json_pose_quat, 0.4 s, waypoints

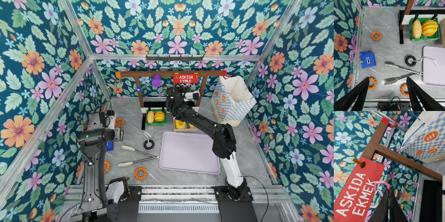R 501 -61 340, 79 -62 -2, -28 -33 -90, 4. L 239 339 256, 56 0 -83, 0 -100 0, 74. Camera -127 72 901, 63 -1 -78, 0 -100 1
{"right": {"position": [0.501, -0.061, 0.340], "rotation": [0.161, -0.446, 0.556, -0.682], "gripper": 0.004}, "left": {"position": [0.239, 0.339, 0.256], "rotation": [0.000, 0.956, 0.002, 0.295], "gripper": 0.074}}

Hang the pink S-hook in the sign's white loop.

{"right": {"position": [0.502, -0.056, 0.329], "rotation": [0.140, -0.451, 0.556, -0.684], "gripper": 0.000}}
